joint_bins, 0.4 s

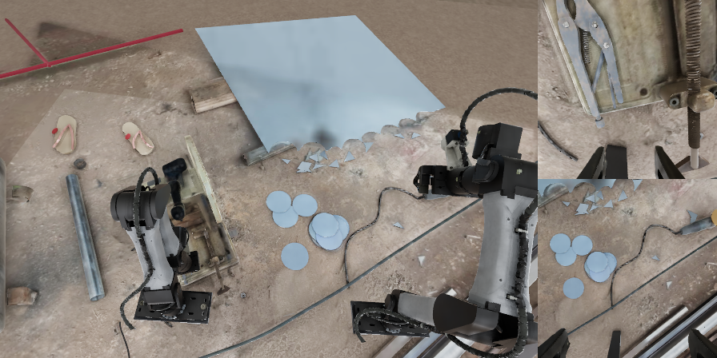R joints -13 77 98 -83 -5 -11, 277 -359 617, 48 -2 -88, -2 -100 1, 93. L joints 7 120 7 33 2 -8, 152 325 169, 17 -1 -99, 26 -96 5, 40. Camera -111 44 1224, 52 1 -85, 5 -100 2

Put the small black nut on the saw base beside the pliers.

128 128 128 128 128 128 255 79 121 129 107 126 131 108
